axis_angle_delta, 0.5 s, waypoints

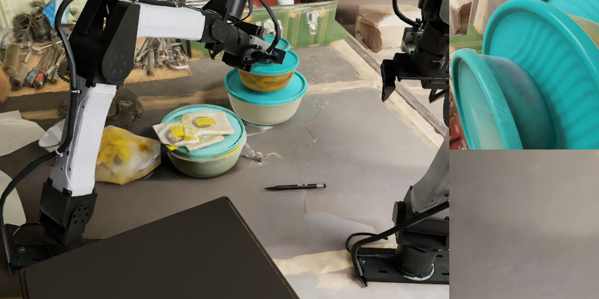R 277 -341 198, 35 0 -94, 0 -100 0, 91. L 490 -34 196, 69 -47 -54, -44 31 -84, 61. Camera -527 -4 643, 80 4 -59, 5 -100 0

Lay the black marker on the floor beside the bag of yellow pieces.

right position: 0.0 0.0 0.0; rotation: -0.76 -0.21 0.61 0.5; gripper: 9.2
left position: -11.3 2.0 1.4; rotation: -0.06 0.92 0.40 18.4; gripper: 5.6
